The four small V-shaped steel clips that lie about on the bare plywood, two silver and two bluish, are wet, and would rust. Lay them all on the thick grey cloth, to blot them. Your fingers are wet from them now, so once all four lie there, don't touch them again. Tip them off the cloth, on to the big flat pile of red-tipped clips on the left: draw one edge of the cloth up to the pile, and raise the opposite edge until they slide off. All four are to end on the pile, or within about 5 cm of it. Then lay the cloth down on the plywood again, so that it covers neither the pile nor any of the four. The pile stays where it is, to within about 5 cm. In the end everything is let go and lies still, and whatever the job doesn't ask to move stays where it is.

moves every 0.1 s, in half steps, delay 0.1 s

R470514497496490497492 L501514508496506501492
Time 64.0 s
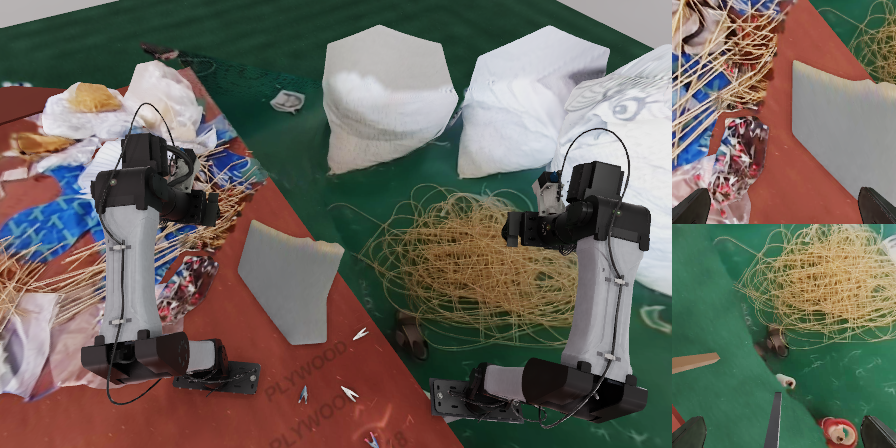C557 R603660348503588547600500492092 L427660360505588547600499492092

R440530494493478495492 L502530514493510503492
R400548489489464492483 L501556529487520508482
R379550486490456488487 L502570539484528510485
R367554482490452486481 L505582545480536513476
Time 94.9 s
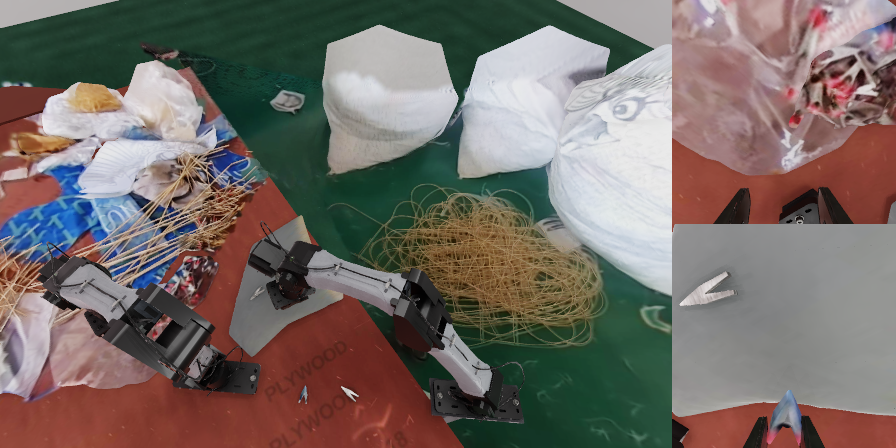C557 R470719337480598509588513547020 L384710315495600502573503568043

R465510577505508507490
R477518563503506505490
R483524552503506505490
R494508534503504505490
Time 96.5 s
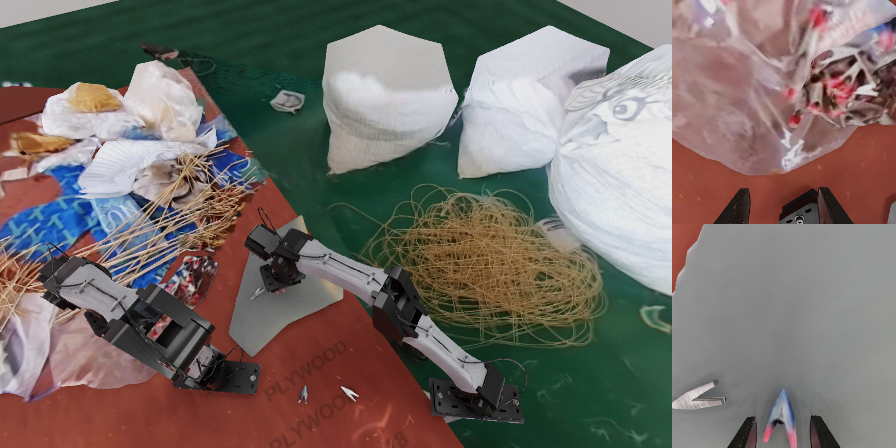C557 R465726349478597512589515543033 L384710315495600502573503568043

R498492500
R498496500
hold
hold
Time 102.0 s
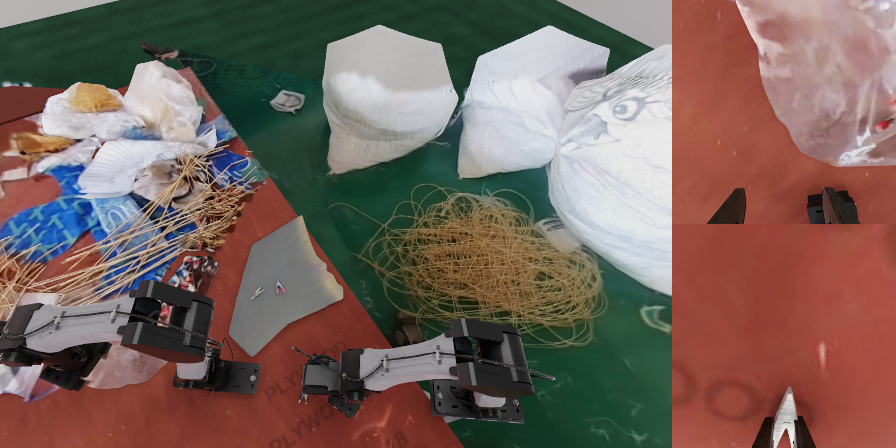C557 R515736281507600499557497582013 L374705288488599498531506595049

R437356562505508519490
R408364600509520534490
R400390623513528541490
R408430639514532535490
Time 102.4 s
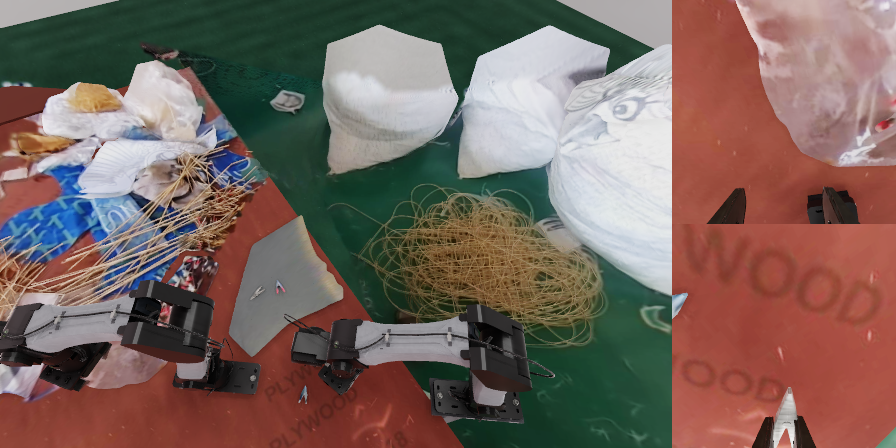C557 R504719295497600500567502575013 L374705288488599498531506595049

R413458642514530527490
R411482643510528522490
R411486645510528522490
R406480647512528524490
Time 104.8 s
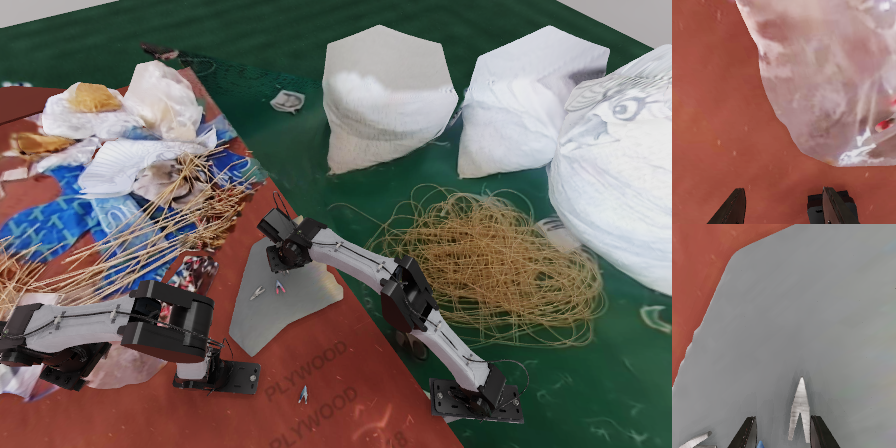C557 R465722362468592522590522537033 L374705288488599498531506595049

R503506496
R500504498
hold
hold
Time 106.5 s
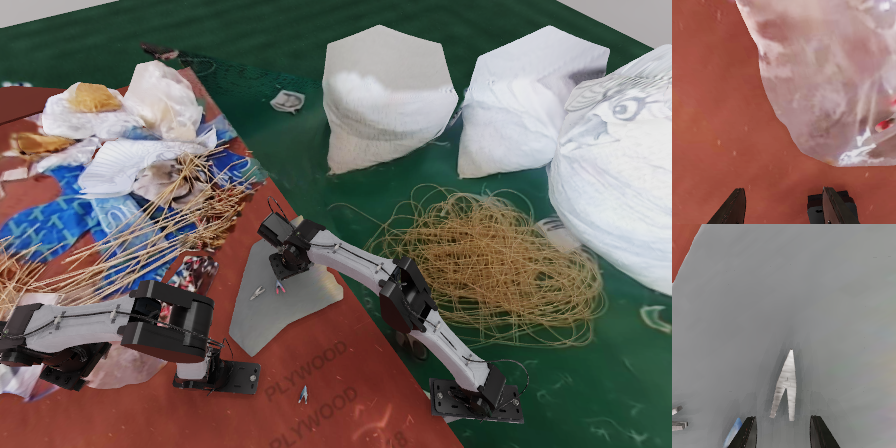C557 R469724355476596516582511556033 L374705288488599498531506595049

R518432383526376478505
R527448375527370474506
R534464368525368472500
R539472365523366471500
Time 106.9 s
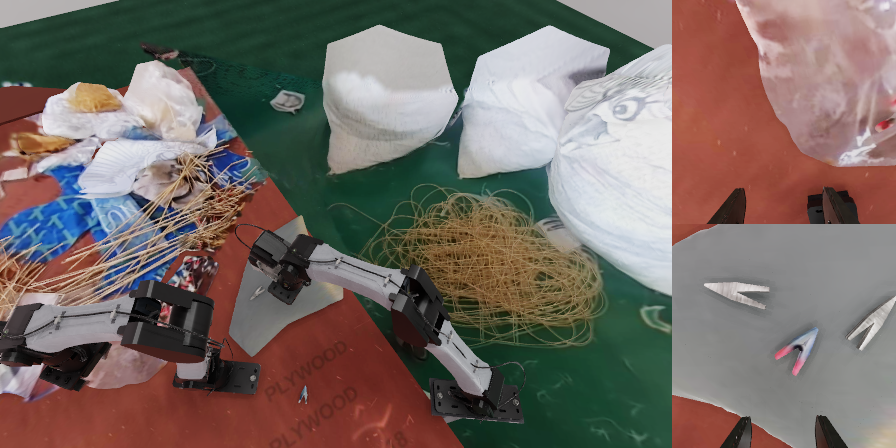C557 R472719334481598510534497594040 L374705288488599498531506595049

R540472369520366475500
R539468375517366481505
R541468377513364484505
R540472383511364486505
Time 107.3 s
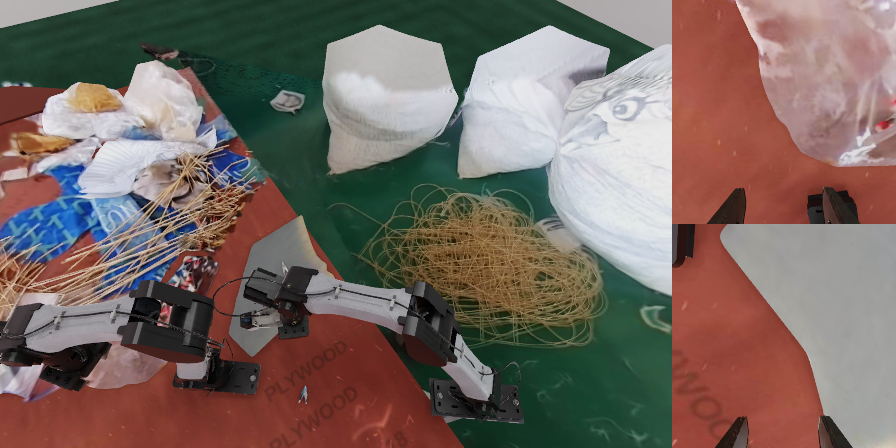C557 R477718312489599504468492594045 L374705288488599498531506595049

R540476385507364485500
R535486400505364485505
R531494412503364484500
R530518416502390490500
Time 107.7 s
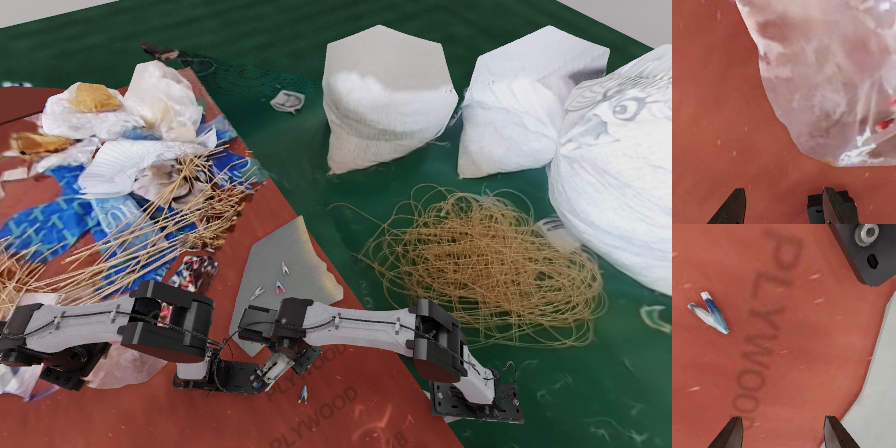C557 R481718295498600501416498554050 L374705288488599498531506595049

R531544414499416494500
R529552434499444496500
R523540459498462498500
R515516482498476502500
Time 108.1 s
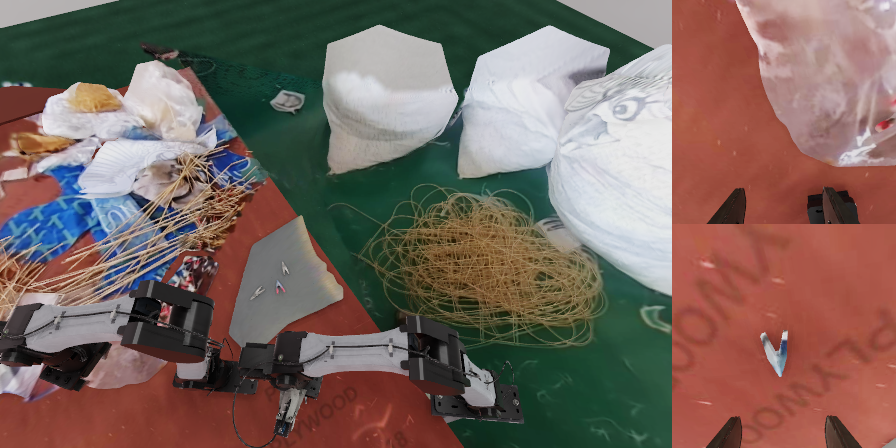C557 R484727285503600501403503522050 L374705288488599498531506595049

R512502490498486502500
R512496492498490502500
R510494491498492502500
R510494491498494502500
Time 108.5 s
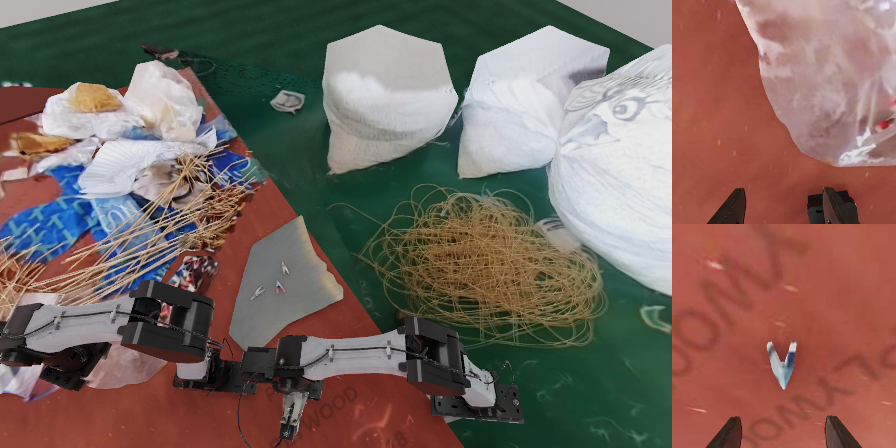C557 R485728284503600501402503518050 L374705288488599498531506595049

R510494491498494502500
R508490491
R501488492
R497486493
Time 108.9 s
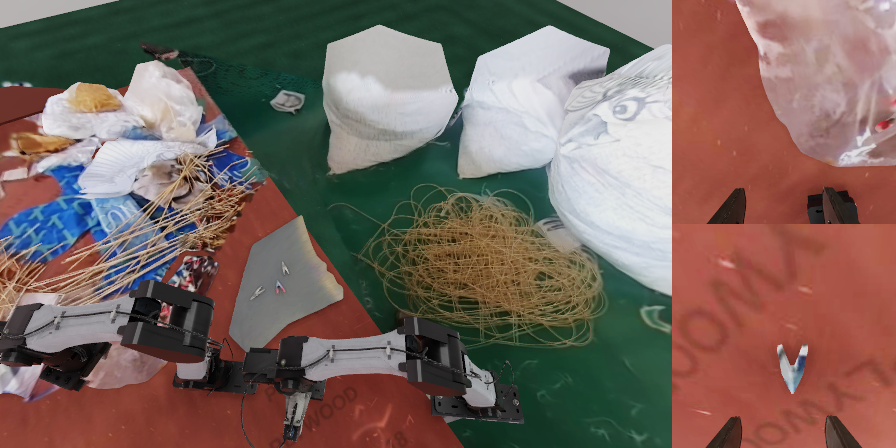C557 R486728284504600501401504516050 L374705288488599498531506595049

R497490495
hold
hold
hold
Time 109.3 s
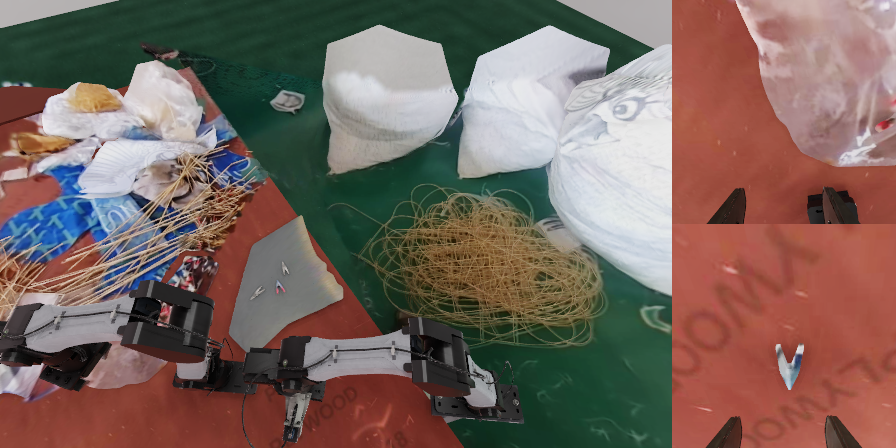C557 R486727283502600500401502516050 L374705288488599498531506595049

hold
R496526487500498500493
R490550476500496500493
R496562475
R505572485501500492500
R511564496500502488500
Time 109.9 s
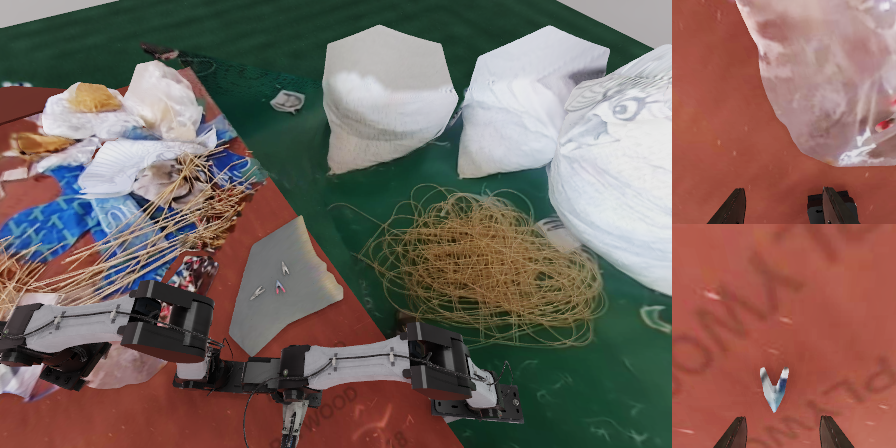C557 R482730280496600500401496512044 L374705288488599498531506595049

R516554503500504486500
R514542502500504488500
R512536502500504490500
R512536502502504490500
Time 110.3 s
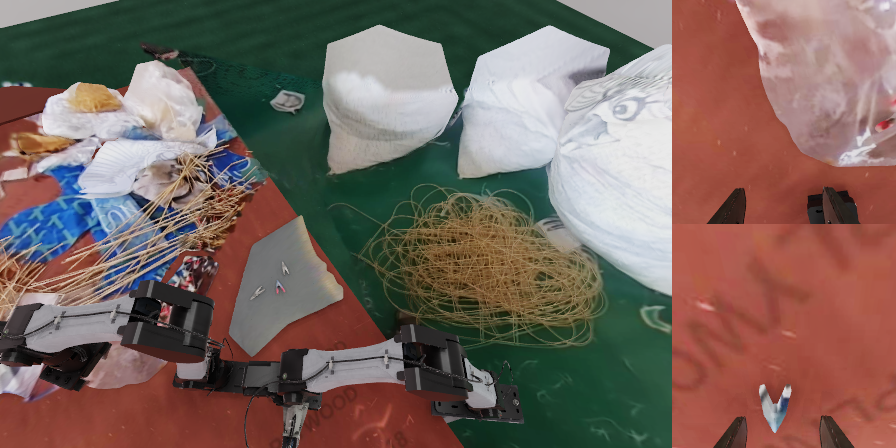C557 R483733279498600500401498512044 L374705288488599498531506595049

R512536502502504490500
R510532502502504490500
R506520503501504494500
R502506502
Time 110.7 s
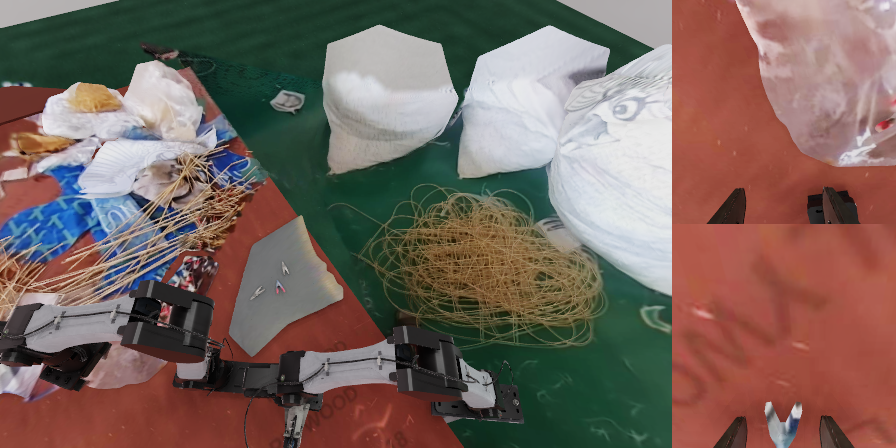C557 R484737279502600500401502513044 L374705288488599498531506595049

hold
hold
R500502502500500500479
R500500502500500500479
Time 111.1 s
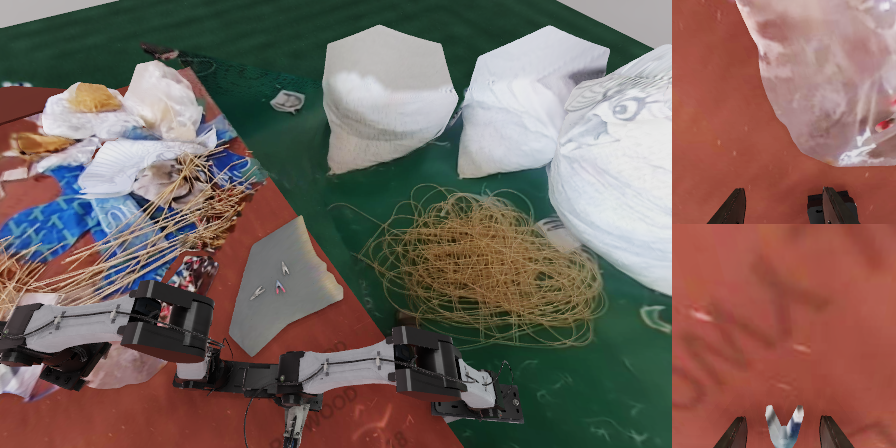C557 R484737279502600500401502513033 L374705288488599498531506595049

R500502502500500500479
R500502502500500500488
R500502502500500500483
R500500502500500500483
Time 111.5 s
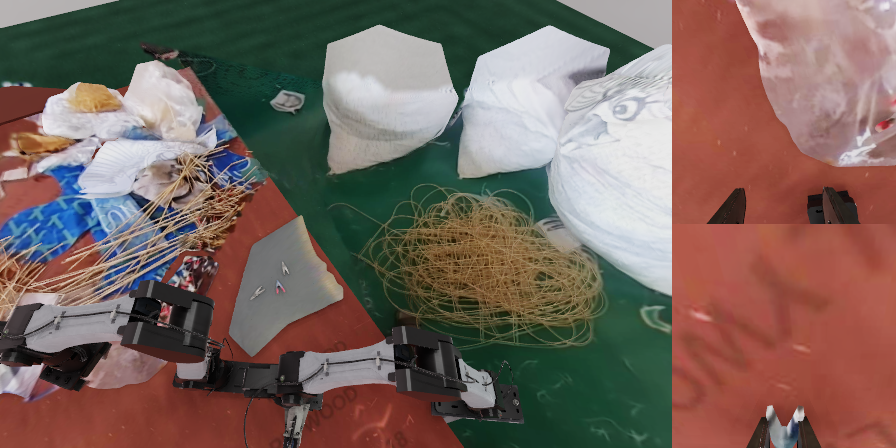C557 R484737279502600500401502513017 L374705288488599498531506595049

R499470508502508500484
R496438512502518502490
R482396537503532507490
R455356563505542517490
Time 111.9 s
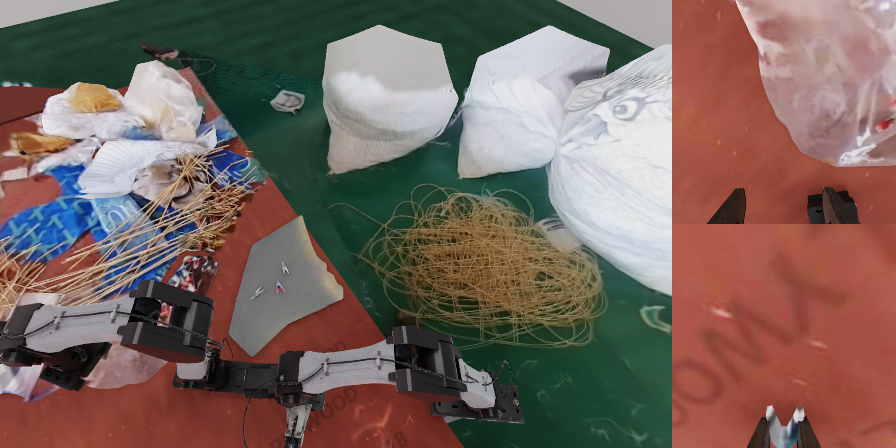C557 R487734280508600500402508518017 L374705288488599498531506595049

R441364585505572529490
R443392596506600536490
R452424607505618533490
R448434619502628535490
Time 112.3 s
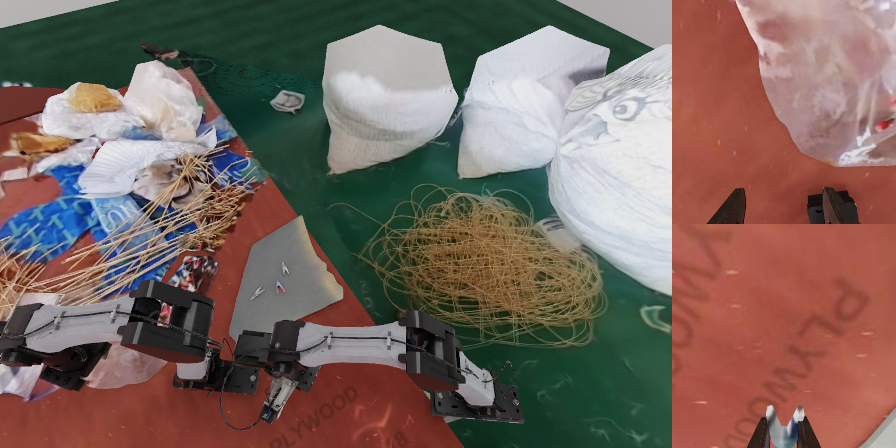C557 R480722293499600500418500557017 L374705288488599498531506595049

R437438635504632539490
R439452644502634537490
R442468642494632534490
R446484641486632532490
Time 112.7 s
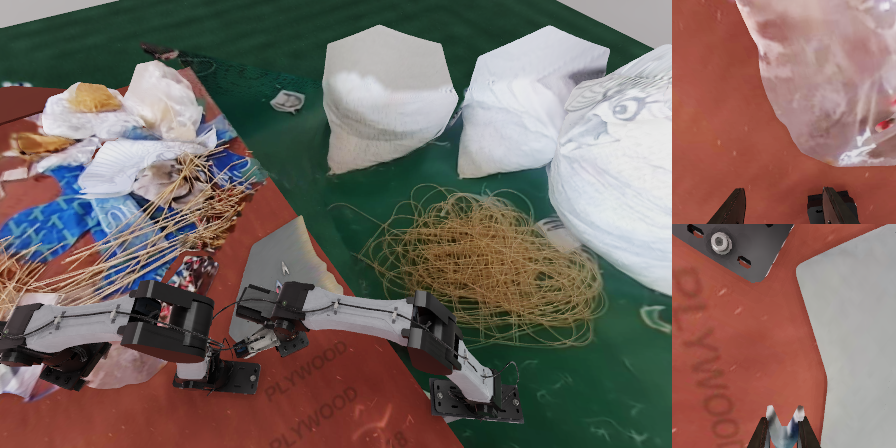C557 R470716313482598506471489595017 L374705288488599498531506595049

R449486637480630535490
R447480637477630539490
R449476623477628543490
R451478609474626544490
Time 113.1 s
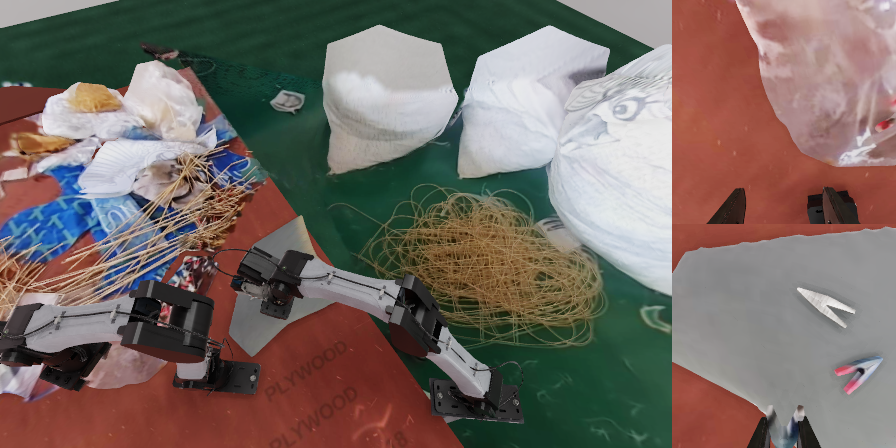C557 R462718336472595513537498593017 L374705288488599498531506595049

R464480583475612540490
R468482568478602537490
R471490566483576530490
R469496574488556524490
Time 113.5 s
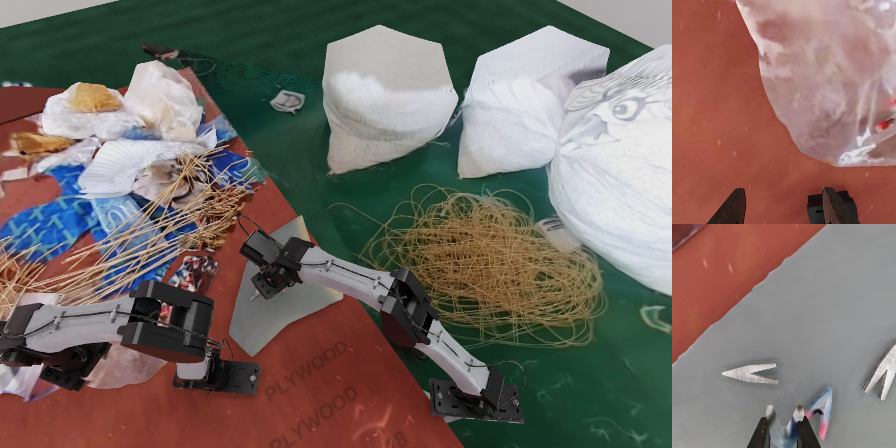C557 R457720346465592519576516563017 L374705288488599498531506595049

R478508569493540519490
R488516557493534515490
R492502535496522512490
R488484520500512510490
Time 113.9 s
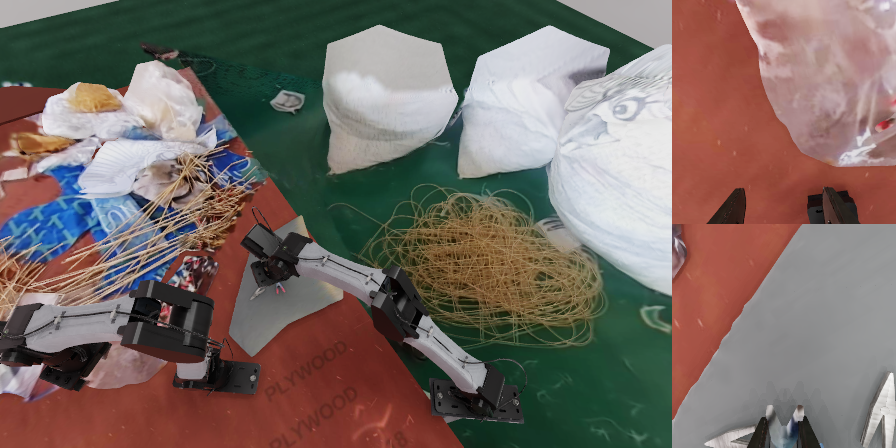C557 R456726354465591521585522547017 L374705288488599498531506595049

R489472516502506511517
R489468518504504511517
R489470516505504509514
R493470515505504507500
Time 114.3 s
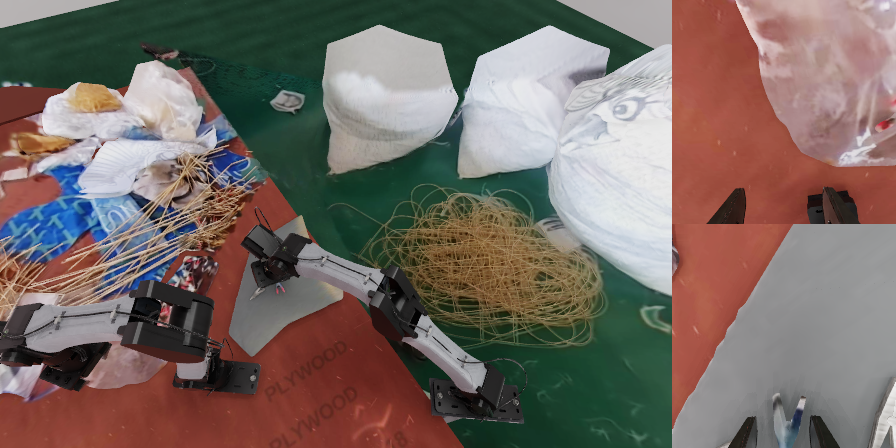C557 R455726354463591521586524545033 L374705288488599498531506595049

R495472515505504507500
R498480512
R500484510
R499486506
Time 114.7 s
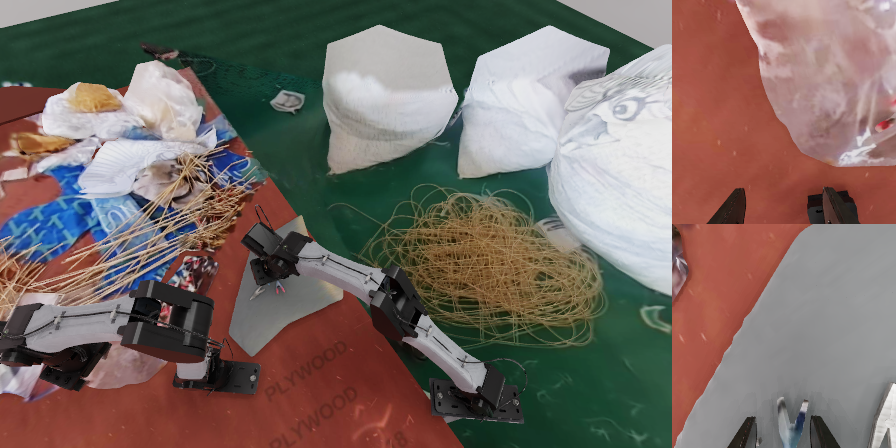C557 R454725355462590522586526544033 L374705288488599498531506595049

R498486502
R496486501
R498486502
R498488502
R500494500
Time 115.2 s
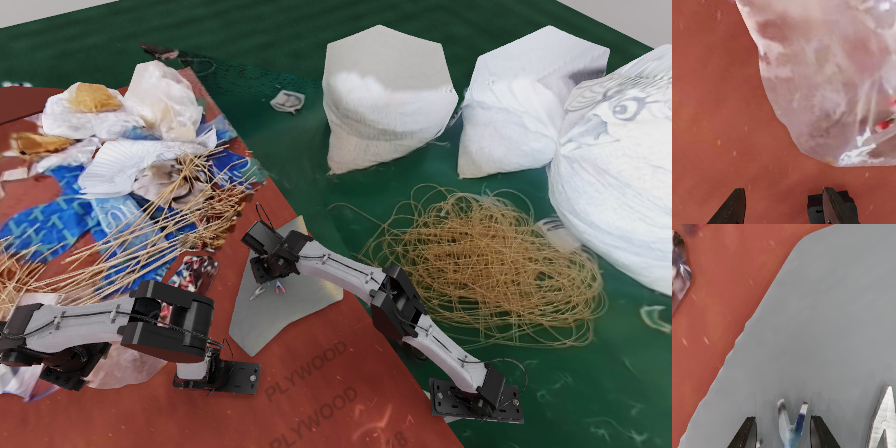C557 R454724356461589522586526544033 L374705288488599498531506595049

R500494500
R500494500
R500494498
R500494500
R500494500
R500494498
R500496498
R500494498
R500496498
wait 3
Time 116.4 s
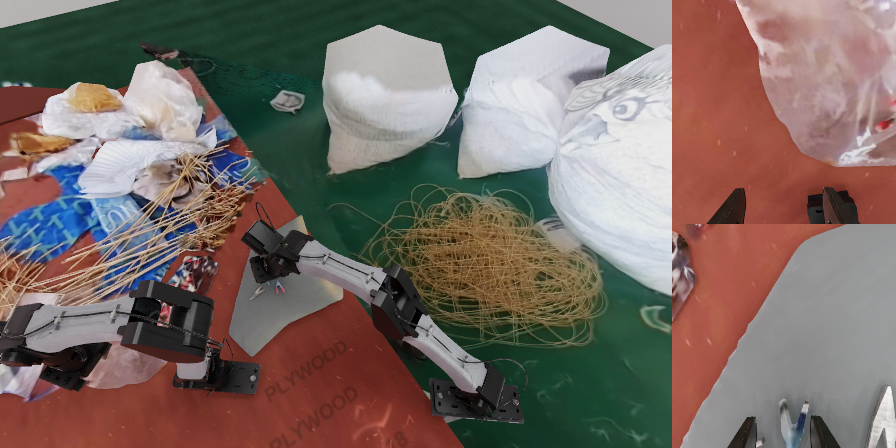C557 R454723356461589523586527544033 L374705288488599498531506595049

R502504500
R502506500
R502506498
R521482508496498501500
R540462517493496505500
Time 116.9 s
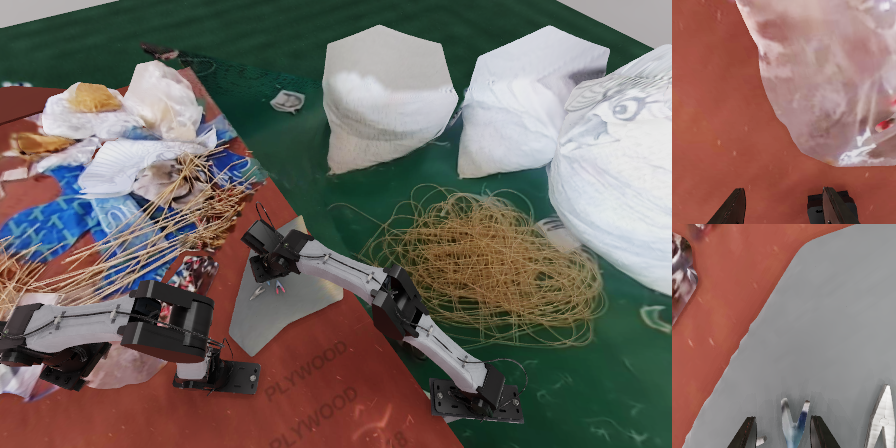C557 R454723356461589522586526544033 L374705288488599498531506595049

R579452540479490527500
R610450559465484549500
R639474564454478559507
R641498554446470566507
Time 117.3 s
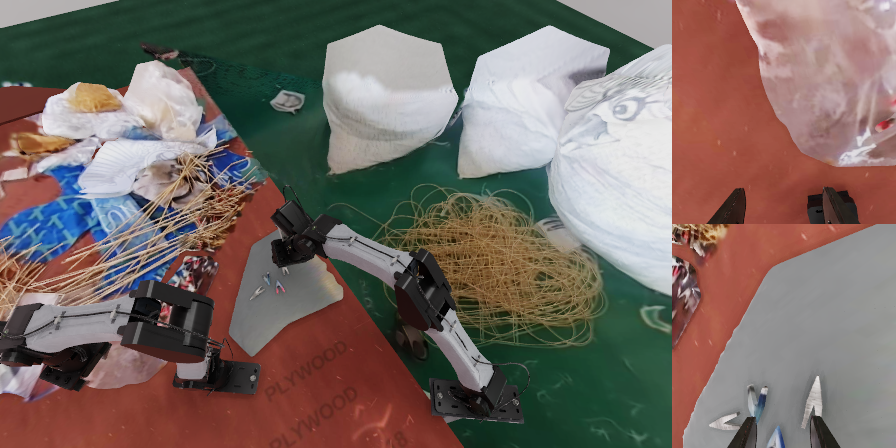C557 R472714369444581515579547539036 L374705288488599498531506595049

R614532523452466557500
R585550500460464548500
R539548482476468536500
R508556475483472528500
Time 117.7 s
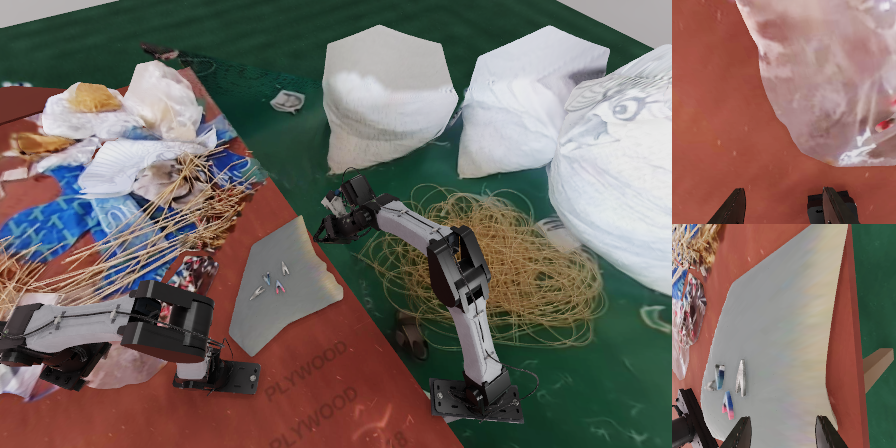C557 R493716379426567498563570534039 L374705288488599498531506595049

R495562469485478516500
R494562473485484508500
R496556477485490504500
R497550481488492502500
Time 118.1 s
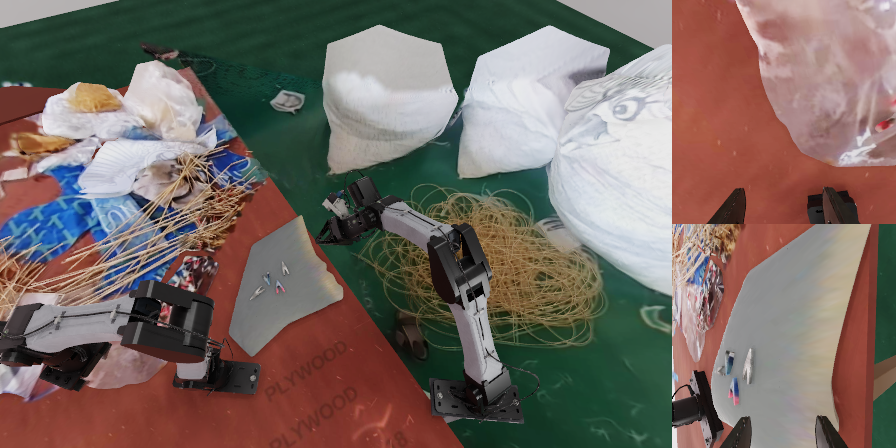C557 R492717377422562493556574537039 L374705288488599498531506595049

R497552481488492502500
R497550481488492500500
R499546484488494500500
R500532490492496499500
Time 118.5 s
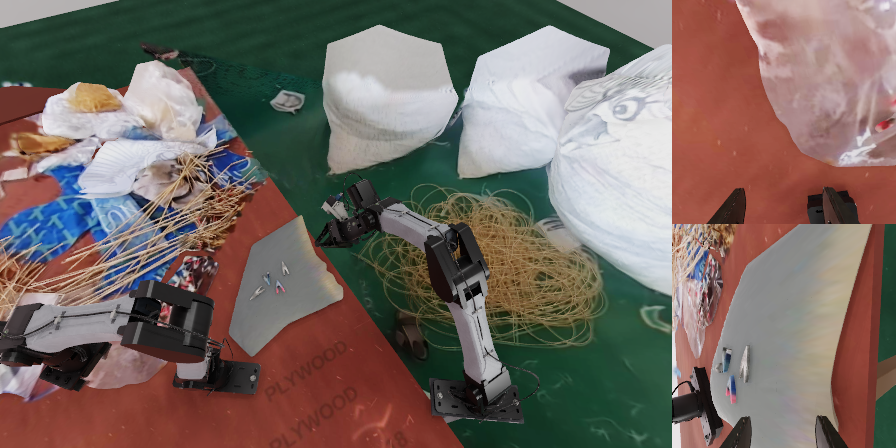C557 R492722375422562489555576535039 L374705288488599498531506595049

R501512494
hold
hold
hold
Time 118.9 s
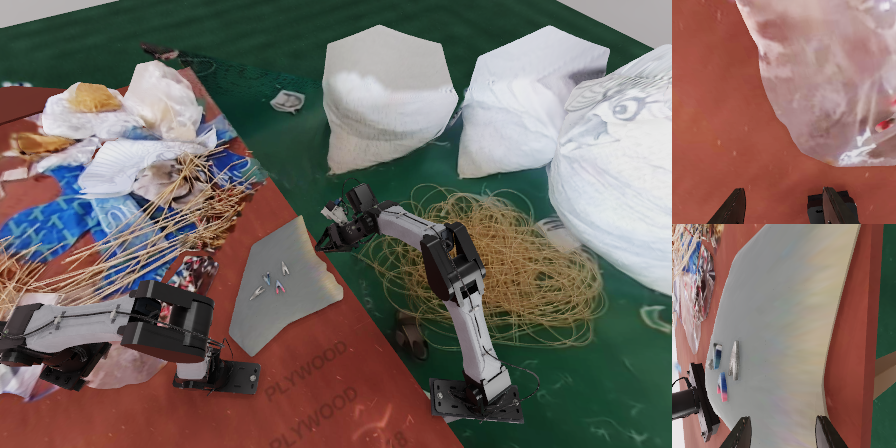C557 R492724374422561487554576535039 L374705288488599498531506595049

R493518495
R483538491
R484550489
R481556481
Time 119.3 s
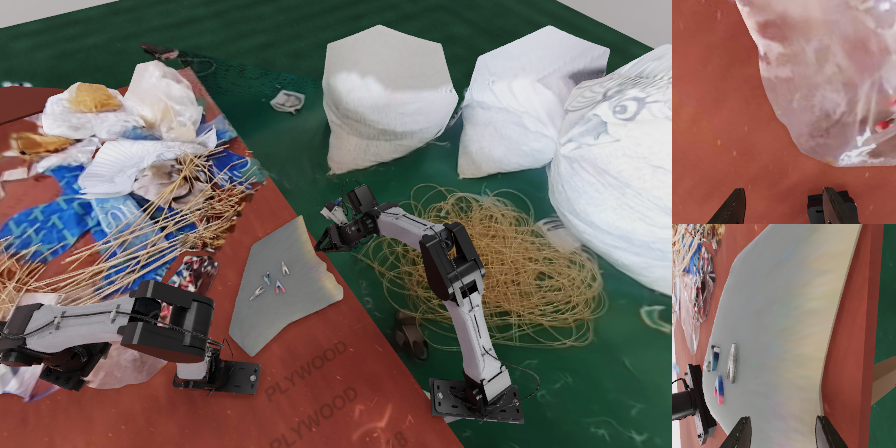C557 R491727375421560488553576537039 L374705288488599498531506595049

R485540483494500497500
R489522490
R494508497
R494504499
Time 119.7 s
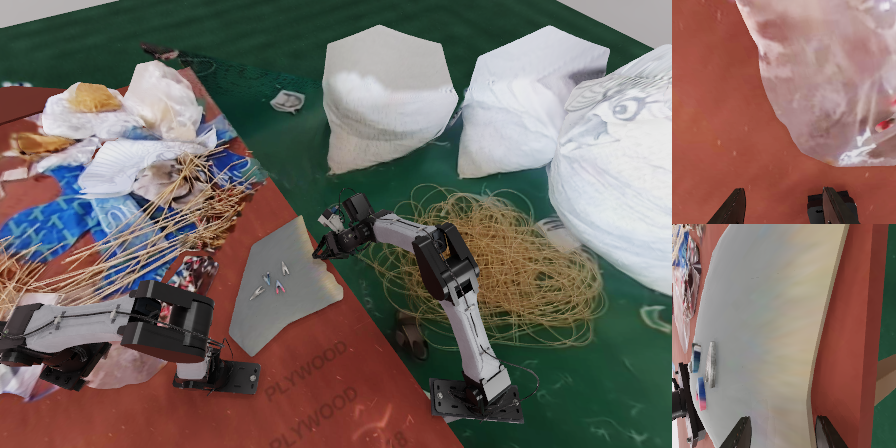C557 R490731372422561486553577536039 L374705288488599498531506595049

R494504499
R494504499
R496506499
R498506498
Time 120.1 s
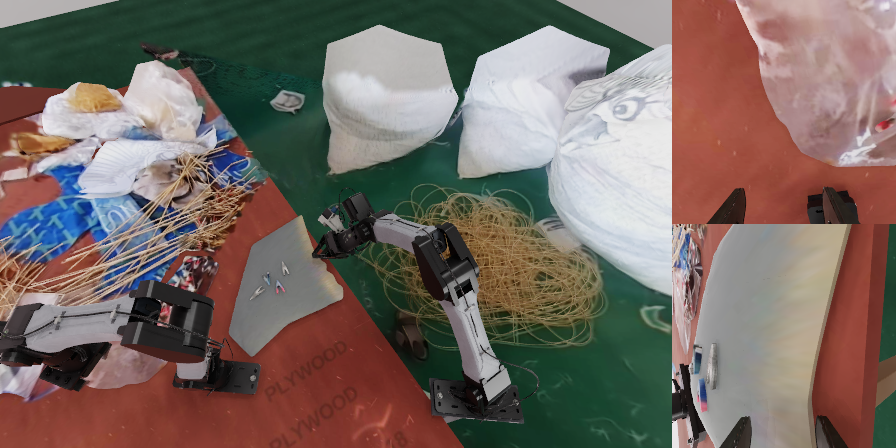C557 R489731373422561486553577535039 L374705288488599498531506595049

R498506500
R500506500
R500504500
hold
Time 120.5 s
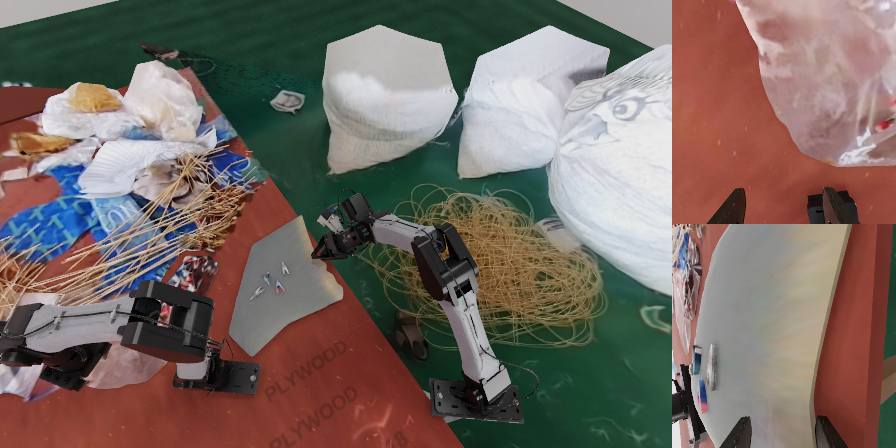C557 R489731372422561486554577534039 L374705288488599498531506595049

hold
hold
R496506510500500498485
R489510516500500500485
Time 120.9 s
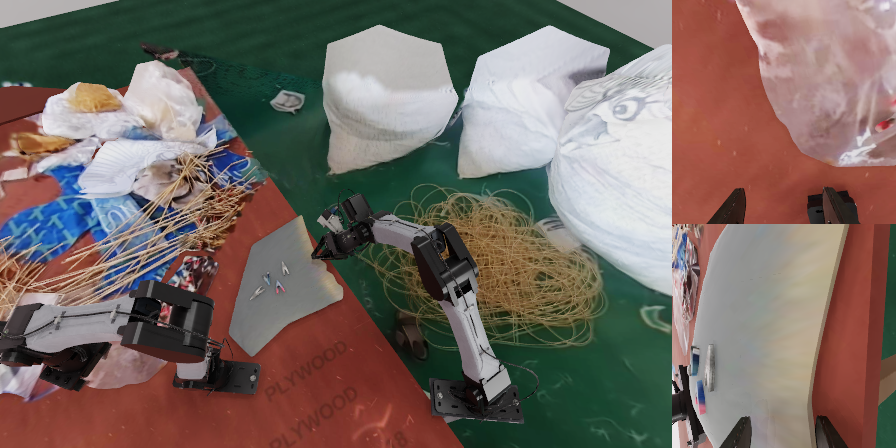C557 R489732372422561486554577534032 L374705288488599498531506595049

R488510520502500500477
R488504522502500500484
R491500517502500500484
R493494515502500500490
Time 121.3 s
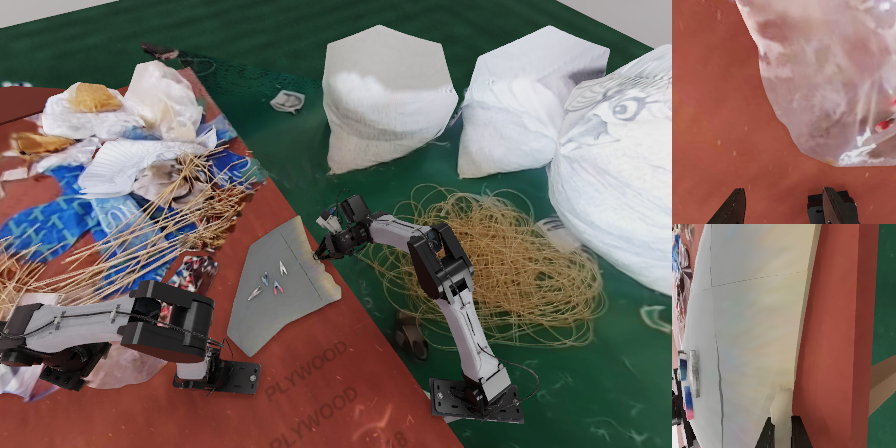C557 R488735374422561486554577534009 L374705288488599498531506595049

R496494512502500500492
R496494510502500500492
R496492510502500500492
R496494510
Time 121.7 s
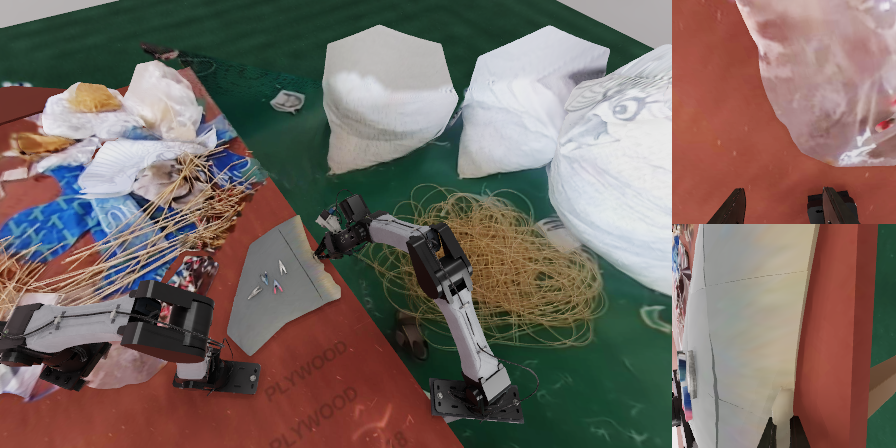C557 R488735374422561486554577534009 L374705288488599498531506595049

R496494510
R499494508
R499494504
R500494502
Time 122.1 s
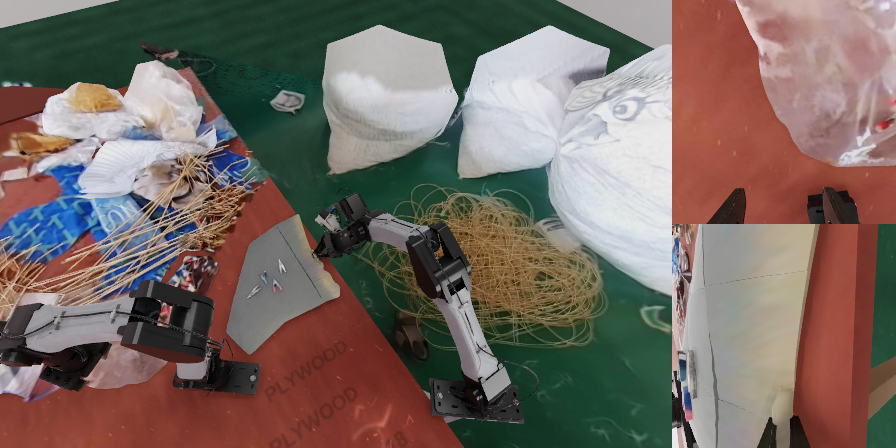C557 R487735375422561486555577534009 L374705288488599498531506595049

R500494502
R499494504
R500494502
R500494502
R500496502
R500496502
R500496502
R500496502
R500496500
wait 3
R496494497502502498492
R491490494505504495492
R486486489510506488492
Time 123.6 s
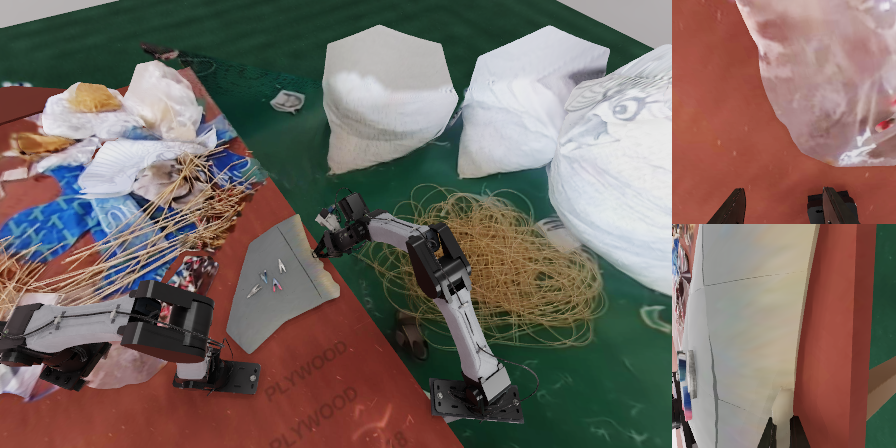C557 R487735375423562487555576534009 L374705288488599498531506595049

R478480484513508484492
R471478479511514484492
R468476474508518487493
R474476475503520492492
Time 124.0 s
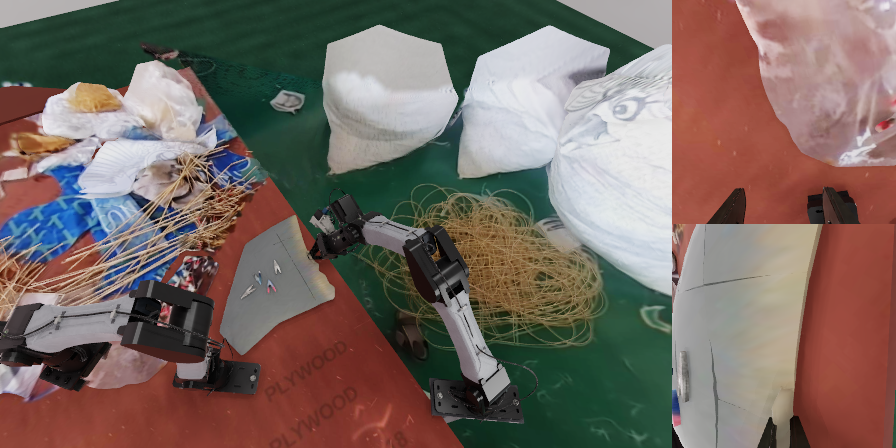C557 R482735373427568493562569538009 L374705288488599498531506595049

R481478481499520496493
R492478488498516498492
R499476494498512500493
R503476496500510500493
